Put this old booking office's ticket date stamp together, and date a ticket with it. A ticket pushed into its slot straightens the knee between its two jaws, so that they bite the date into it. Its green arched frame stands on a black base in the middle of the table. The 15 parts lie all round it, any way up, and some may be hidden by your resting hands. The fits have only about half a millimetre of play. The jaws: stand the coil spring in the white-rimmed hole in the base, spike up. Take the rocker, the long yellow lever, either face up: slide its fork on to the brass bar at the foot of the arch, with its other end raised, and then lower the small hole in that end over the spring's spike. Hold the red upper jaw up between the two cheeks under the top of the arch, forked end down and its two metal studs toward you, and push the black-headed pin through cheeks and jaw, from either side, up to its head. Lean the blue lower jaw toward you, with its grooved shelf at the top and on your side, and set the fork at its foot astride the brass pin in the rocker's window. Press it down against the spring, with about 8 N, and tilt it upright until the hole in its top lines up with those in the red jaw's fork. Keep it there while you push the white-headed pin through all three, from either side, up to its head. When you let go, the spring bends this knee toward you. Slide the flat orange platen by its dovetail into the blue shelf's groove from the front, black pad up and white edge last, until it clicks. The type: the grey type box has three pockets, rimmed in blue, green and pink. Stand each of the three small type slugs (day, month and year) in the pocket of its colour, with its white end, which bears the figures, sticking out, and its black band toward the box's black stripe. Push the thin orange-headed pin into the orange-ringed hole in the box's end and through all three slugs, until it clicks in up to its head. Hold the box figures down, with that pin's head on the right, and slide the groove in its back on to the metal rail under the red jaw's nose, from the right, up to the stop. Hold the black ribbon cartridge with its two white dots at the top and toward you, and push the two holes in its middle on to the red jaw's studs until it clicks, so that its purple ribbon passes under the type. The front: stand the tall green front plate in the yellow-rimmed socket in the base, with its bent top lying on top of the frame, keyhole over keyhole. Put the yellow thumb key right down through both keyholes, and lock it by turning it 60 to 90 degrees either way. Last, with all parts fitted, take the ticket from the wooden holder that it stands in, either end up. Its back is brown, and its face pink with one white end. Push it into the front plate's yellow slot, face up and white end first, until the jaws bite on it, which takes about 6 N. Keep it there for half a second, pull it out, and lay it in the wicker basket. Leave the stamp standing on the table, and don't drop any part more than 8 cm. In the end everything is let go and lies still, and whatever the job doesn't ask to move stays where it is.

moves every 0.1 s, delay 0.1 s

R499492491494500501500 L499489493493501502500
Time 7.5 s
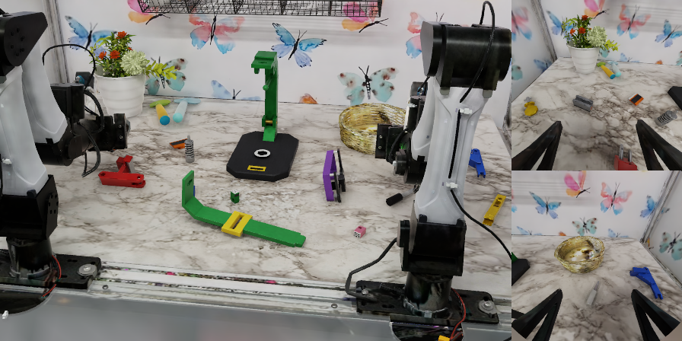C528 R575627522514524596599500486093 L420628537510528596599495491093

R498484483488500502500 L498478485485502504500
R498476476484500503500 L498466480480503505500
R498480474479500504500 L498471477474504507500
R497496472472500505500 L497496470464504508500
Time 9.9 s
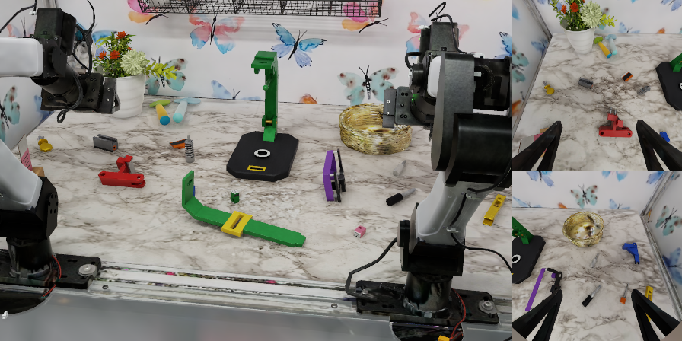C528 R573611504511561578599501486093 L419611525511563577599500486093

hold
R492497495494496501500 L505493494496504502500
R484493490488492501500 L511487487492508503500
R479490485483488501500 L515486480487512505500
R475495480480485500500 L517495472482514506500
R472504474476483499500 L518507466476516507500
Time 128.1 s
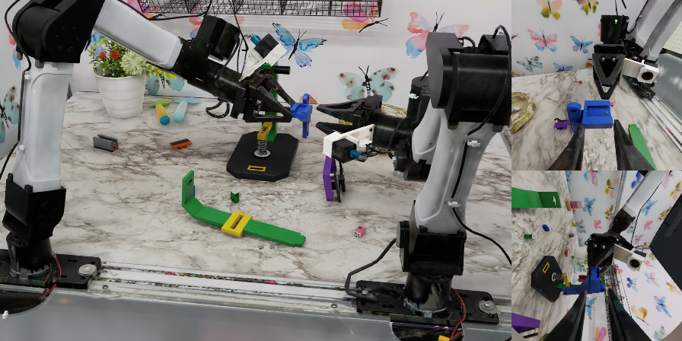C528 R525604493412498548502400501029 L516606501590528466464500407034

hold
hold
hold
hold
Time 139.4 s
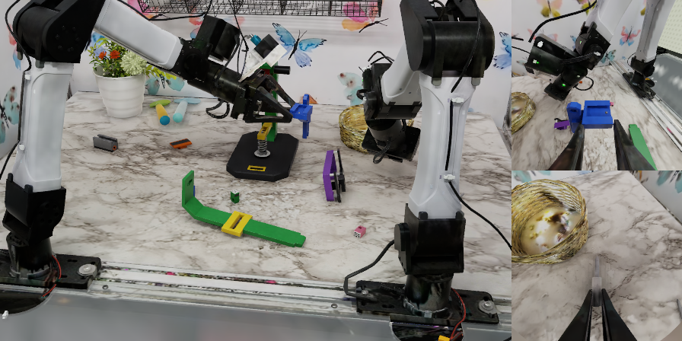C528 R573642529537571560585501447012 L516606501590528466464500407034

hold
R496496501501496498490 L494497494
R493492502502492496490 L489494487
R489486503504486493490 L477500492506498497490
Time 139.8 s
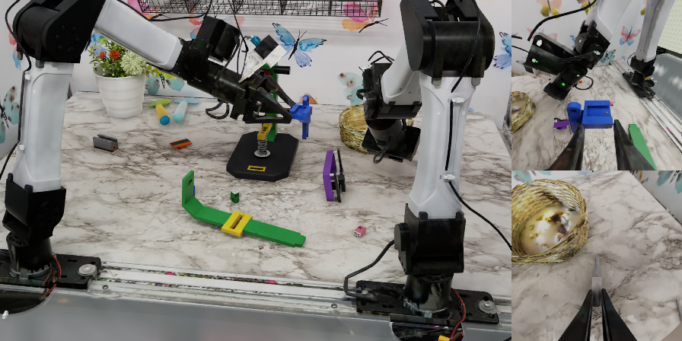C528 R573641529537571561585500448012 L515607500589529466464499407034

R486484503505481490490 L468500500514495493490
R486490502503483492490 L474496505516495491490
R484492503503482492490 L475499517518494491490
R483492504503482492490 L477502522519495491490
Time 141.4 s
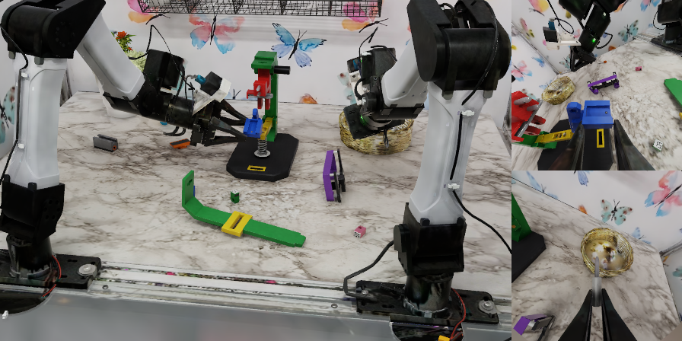C528 R555624535505551586594469513012 L494622518596525492482540410034

R465490504507471487490 L501492506503500499490
R464490504507471488490 L501492506
R463489505508471488490 L501494504
R463488507509471488490 L500497502
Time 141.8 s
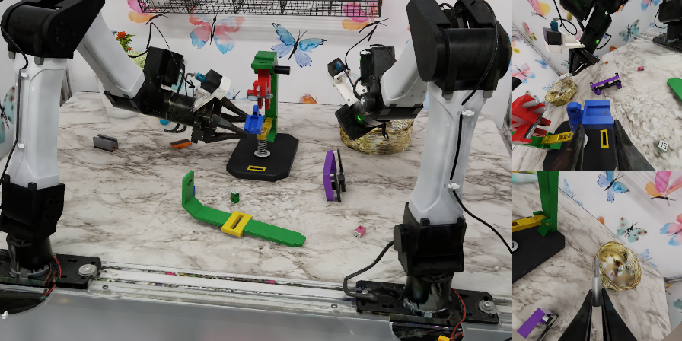C528 R548623536489549586583457535012 L495620519597524493483543411034

R463488508509470488490
R463491508508470488490
R464497507507470488490
R465502504506471488490
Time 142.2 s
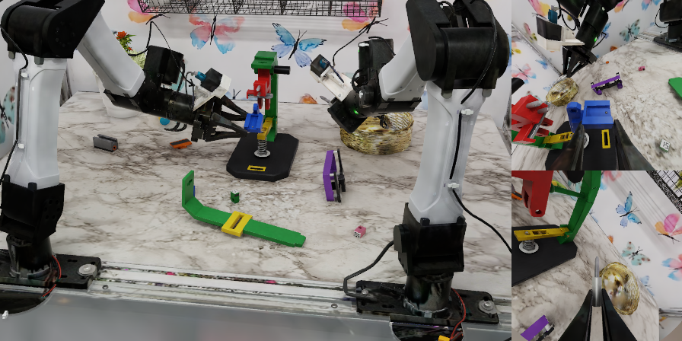C528 R539618538473544586567445550012 L495620520597524493483543411034

R466507501504471487490
R467509500504471487490
R474509499502477491490
R475511497502478492490
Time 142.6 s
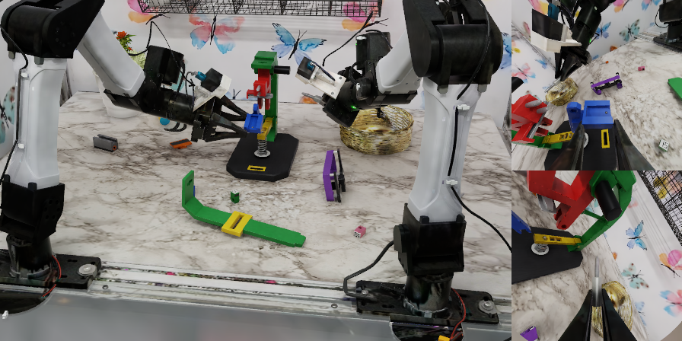C528 R532616541459543580546434559012 L495620520597525492482542411034

R477513496501479492490
R479513497500480492490
R481513497500481493490
R482514497500482494490
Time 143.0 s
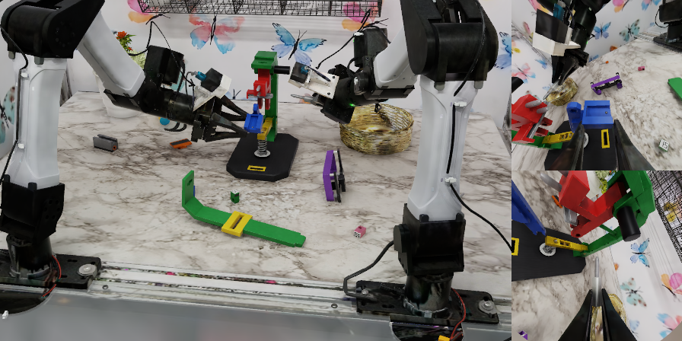C528 R528616541450545574530428563012 L495620520597524492482542411034

R485515496499485495490
R485516495498488497490
R485515495498490498490
R486514496498492499490
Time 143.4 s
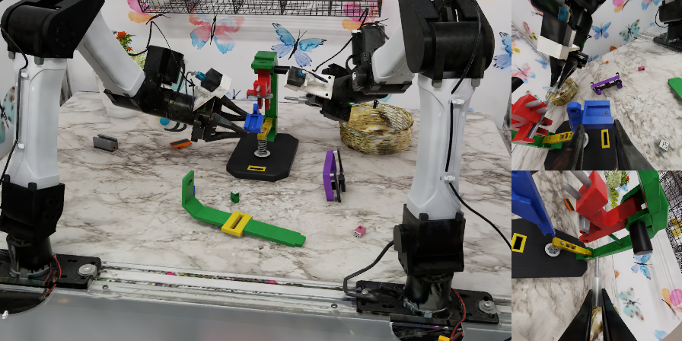C528 R525616541445546570519426564012 L495620520597524493482542411034

R487513496497493500490
R489512496497494501490
R490511496497495501490
R491511497497496501490
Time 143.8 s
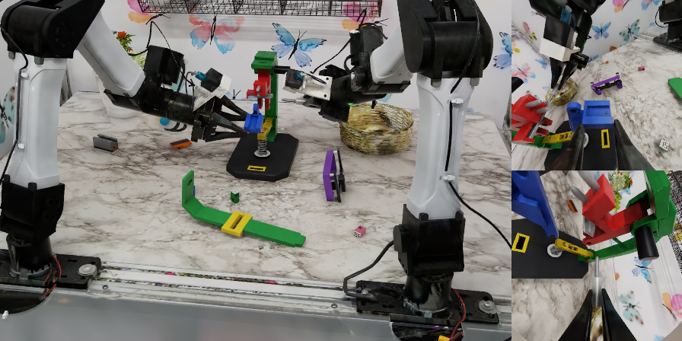C528 R524617541444547568516425564012 L495620520597524493482542411034

R491512497497496501490
R492510497497496501490
R495506498498497501490
R498501499
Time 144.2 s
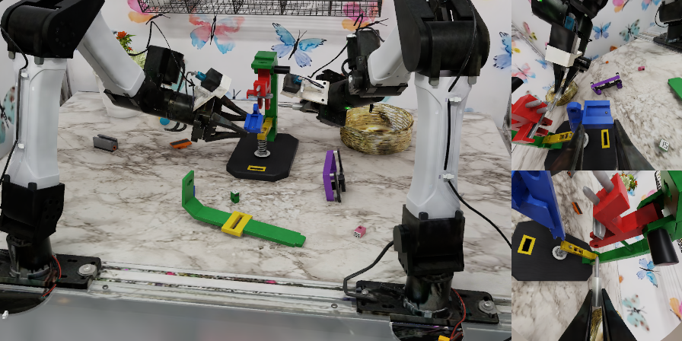C528 R522620541442548565515427567012 L495620520597524493482542411034

hold
hold
hold
hold
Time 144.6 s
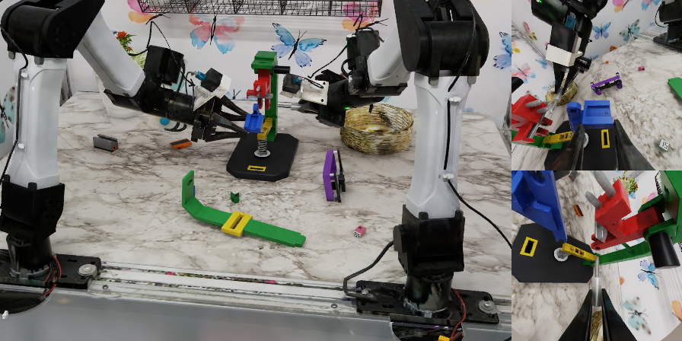C528 R522620540440548565514427567012 L495620520597524493482542411034

L500500502
L501500505
L501501507
L501504508
L500509507497500501490
L500513506496501502490
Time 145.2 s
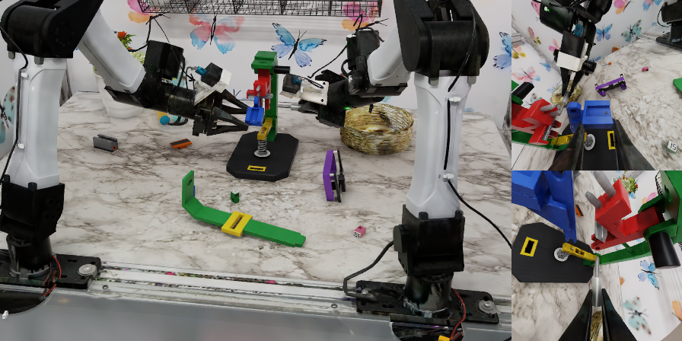C528 R522620540440548564514427567012 L495617522597523493483546413034

L501516507495501502490
L501516507495500503490
L501516507495500503490
L500515507496500502490
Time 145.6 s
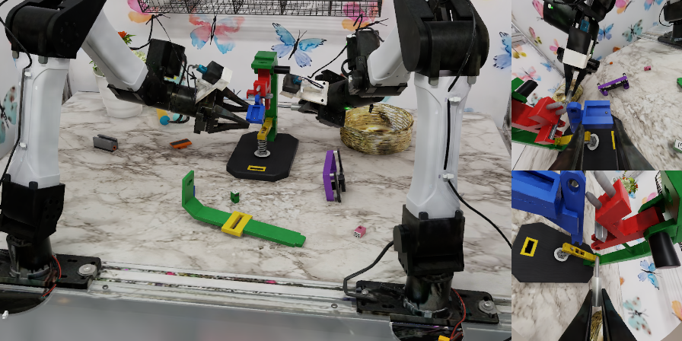C528 R522620540440548564514427567012 L496617524597523493483545413034

L501515508496500502490
L500514510496499502490
L501513512497499502490
L501512514498498502490
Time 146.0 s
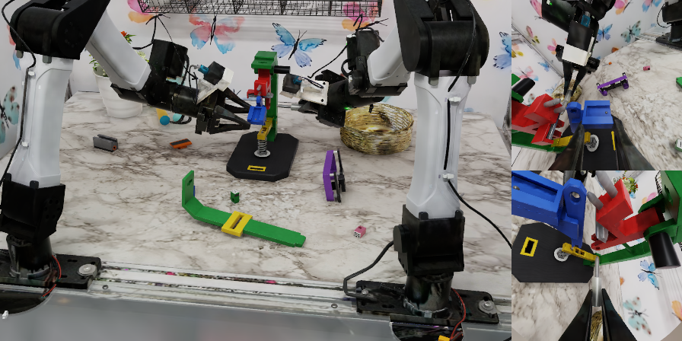C528 R522620540440548564514427567012 L497618525597523490481544412034

L500512516498497502490
L500511517498496502490
L500512517498496503490
L499513515497496503490
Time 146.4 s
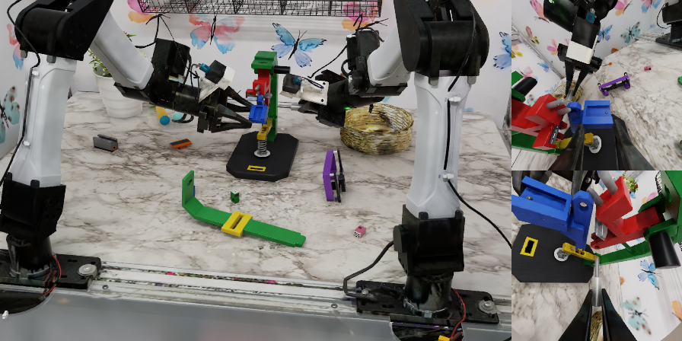C528 R522620540440548564514427567012 L497618527597522489480544412034

L499515512497496503490
L498516512497496503490
L498516512498496503490
L498515512498496503490
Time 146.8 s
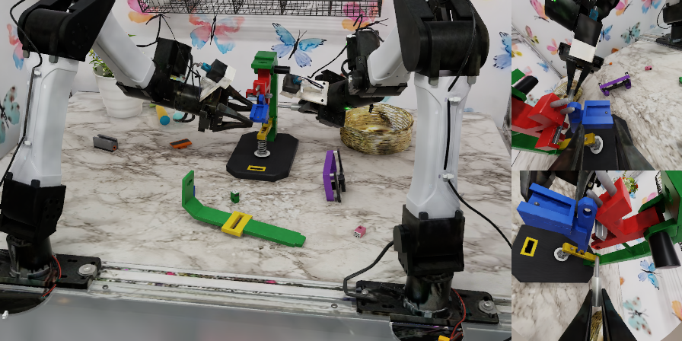C528 R522620540440548564514427567012 L498619528597522488479543412034

L498515511498495503490
L498515510498496503490
L498515510498496503490
L498515511498496503490
L498515511498496503490
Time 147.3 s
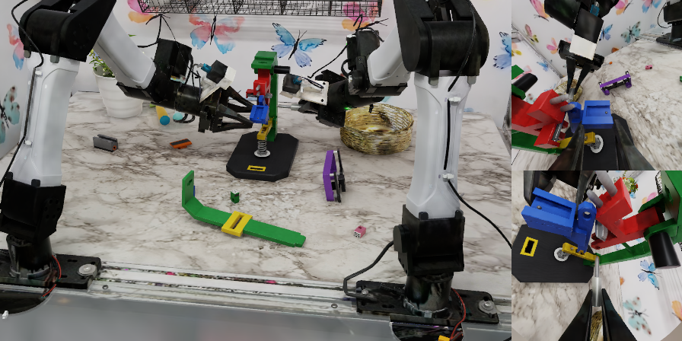C528 R522620540440548564514427567012 L498619529597522488479543412034

L498515510498496503490
L498514510499496502490
L498514510499496502490
L499514509499496502490
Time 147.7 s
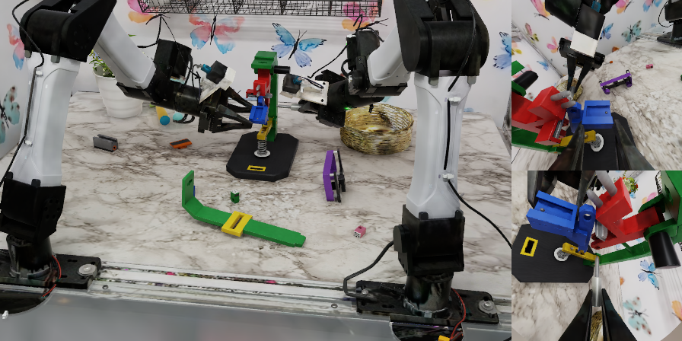C528 R522620540440548564514427567012 L497620530597523489480542412034

L500513507499497502490
L501508504
L501504501
L501502500
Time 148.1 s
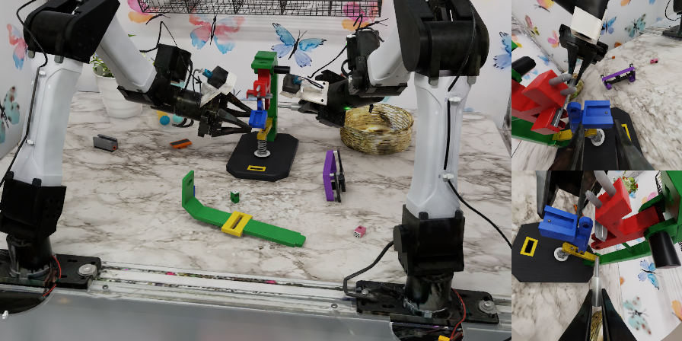C528 R522620540440548564514427567012 L497623532597524492482542411034

L501503499
L501504499
L501505499
L501506500
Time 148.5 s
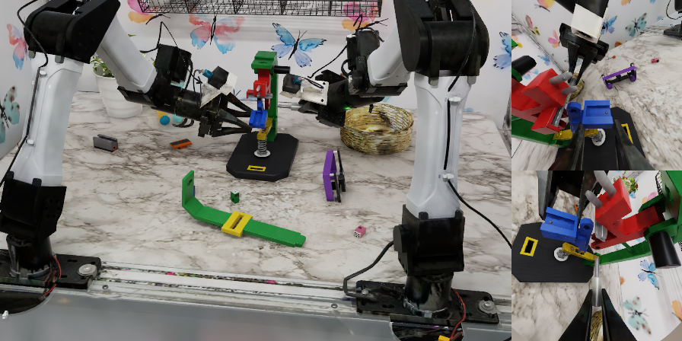C528 R522620540440548565514427567012 L497623532597524492482542411034

L501505500
L501505500
L501504500
L501504501
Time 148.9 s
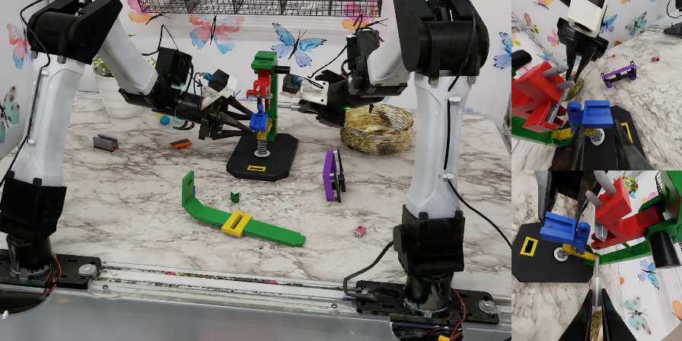C528 R522620540440548565514427567012 L497625532597525492482542411034

L501504501
L500503500
hold
hold
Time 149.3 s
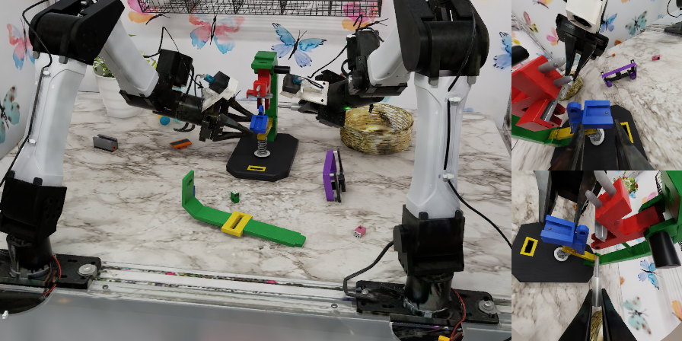C528 R522620540440548565514427567012 L497626533597525492482541411034

hold
L500503500
L500505501
L500507501499501500490
L500507501
L500505500
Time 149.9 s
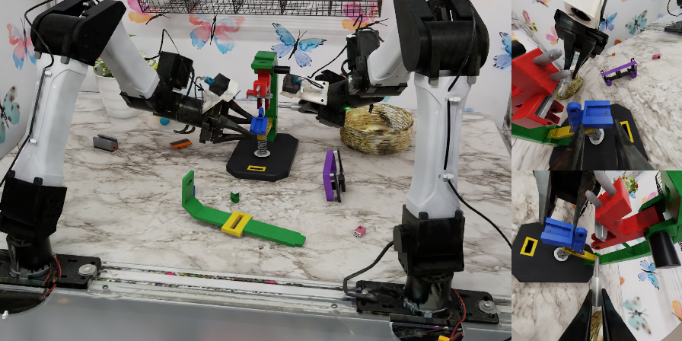C528 R522620540440548565514427567012 L497627533597524491482541411034

L500505500
L500505500
L500505500
L500505500
